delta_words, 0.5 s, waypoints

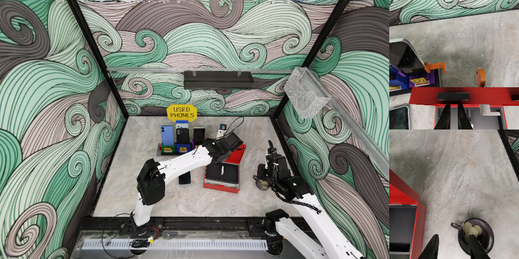R 346 724 350, 9 74 66, 99 1 -15, 36. L 132 677 456, 12 68 72, 99 0 -17, 11. Camera 894, 1 77 64, 100 -1 0

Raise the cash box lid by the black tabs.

R right 1 cw 1 close 1 L right 3 down 2 away 7 cw 1 close 1
